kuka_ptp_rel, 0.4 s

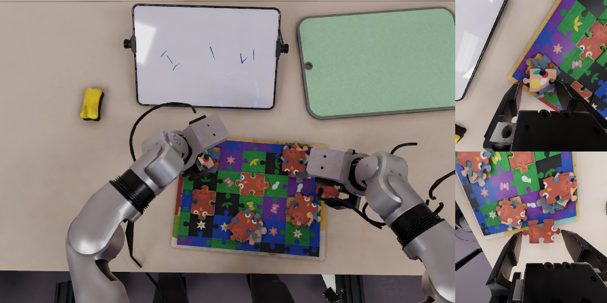R joints -80 -73 79 2 36 37 57, 288 -194 47, 6 29 -96, 96 -28 -2, 67. L joints -84 37 -70 24 -44 62 -41, 347 62 31, 14 -25 -96, -88 -48 0, 56. Camera 151 -1 859, 24 0 -97, -2 -100 -1

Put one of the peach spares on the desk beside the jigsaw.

R: GRIP(61.1)
L: PTP_REL {A1 0.76, A2 7.58, A3 -3.18, A4 2.57, A5 2.89, A6 -7.58, A7 -6.91}
L: GRIP(49.8)
